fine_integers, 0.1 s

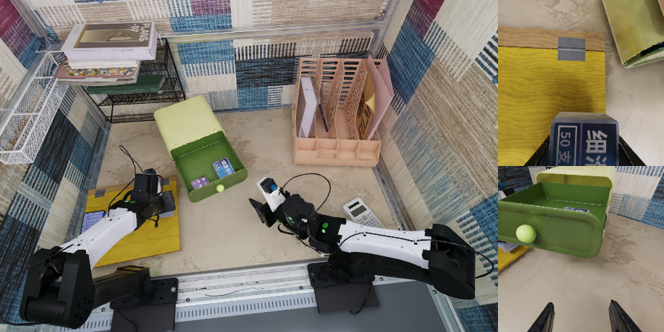R 215 -70 173, 75 58 -32, 61 -79 1, 50. L 284 254 65, 53 -3 -85, 10 -99 11, 53. Camera -150 -21 901, 55 -3 -84, -10 -100 -2
21488,-7030,17316,-21651,-7462,-15527,4963,28443,25449,6501,29421,2001,8467,5302

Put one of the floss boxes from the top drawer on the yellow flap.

21493,-7021,17346,-21650,-7461,-15528,5044,28654,25506,4931,29539,2343,8537,1149
